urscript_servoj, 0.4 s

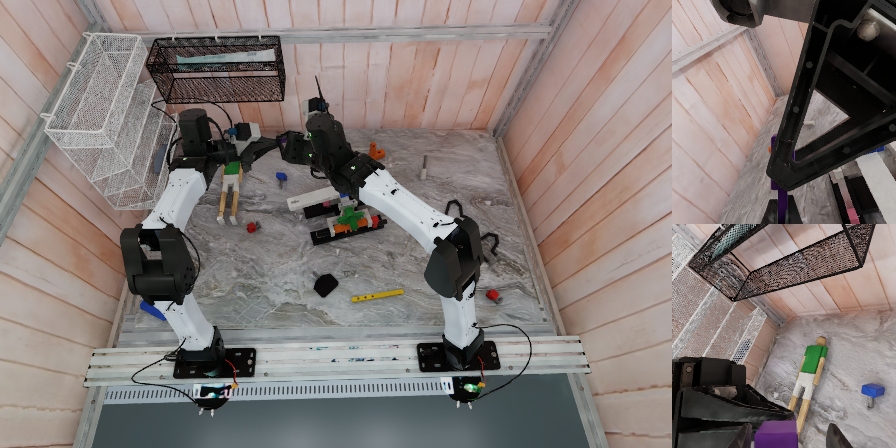R joints 42 114 111 -16 0 40, 448 104 316, 69 64 -34, 36 -71 -61, 42. L joints -1 105 87 -4 72 43, 455 135 299, 26 -96 -12, -91 -20 -37, 4. Camera -148 -5 966, 49 0 -87, -2 -100 -1
servoj([0.7341, 1.9912, 1.9401, -0.2867, -0.0009, 0.6955]) # right
rq_move(140) # right
servoj([-0.0136, 1.8297, 1.5209, -0.0688, 1.2642, 0.7484]) # left
rq_move(244) # left

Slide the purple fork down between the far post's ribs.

servoj([0.7379, 1.9919, 1.9459, -0.2904, 0.0001, 0.6958]) # right
rq_move(138) # right
rq_move(255) # left
